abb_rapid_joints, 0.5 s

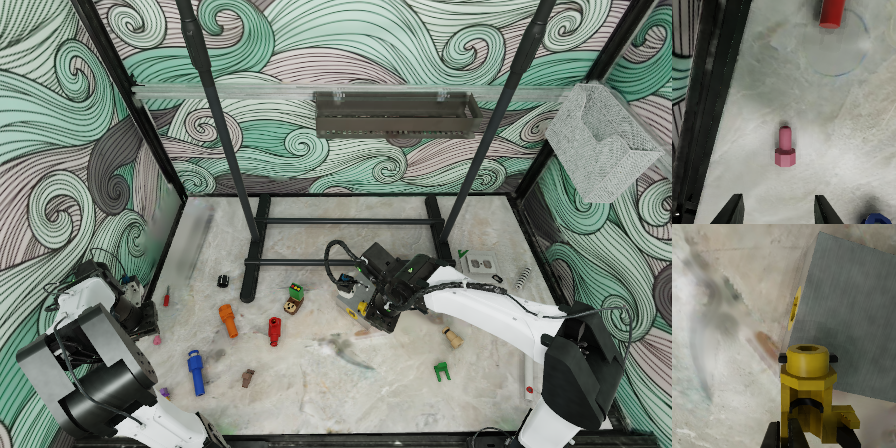R joints 46 104 79 -53 -1 -18, 269 -27 111, 15 18 -97, 88 -46 6, 3. L joints 41 100 66 -52 1 19, 248 513 64, 6 3 -100, 36 -93 -1, 39. Camera -52 74 844, 63 -1 -78, -1 -100 1
T_ROB_R: MoveAbsJ [46.3,103.6,79.0,-53.5,-0.9,-17.7], vmax, fine, tool0;
T_ROB_R: g_MoveTo 3.4;
T_ROB_L: MoveAbsJ [41.2,100.3,66.5,-52.5,0.8,19.1], vmax, fine, tool0;
T_ROB_L: g_MoveTo 39.3;

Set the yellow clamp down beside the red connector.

T_ROB_R: MoveAbsJ [50.1,115.3,92.6,-57.0,-8.7,-39.5], vmax, fine, tool0;
T_ROB_R: g_MoveTo 0.0;
T_ROB_L: g_MoveTo 38.8;
